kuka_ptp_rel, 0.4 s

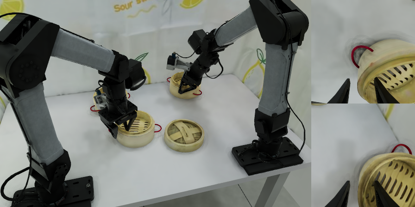R joints 14 101 59 -26 -21 -42, 351 -159 48, 25 43 -87, 87 -50 0, 46. L joints -50 90 54 -54 1 -78, 164 113 47, -1 -1 -100, 47 -89 0, 46. Camera -422 148 595, 77 -20 -60, -25 -97 0

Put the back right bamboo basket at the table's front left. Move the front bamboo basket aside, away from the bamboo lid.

R: PTP_REL {A1 0.13, A2 -0.14, A3 -0.28, A4 0.31, A5 0.06, A6 0.00}
R: GRIP(2.2)
L: GRIP(2.1)
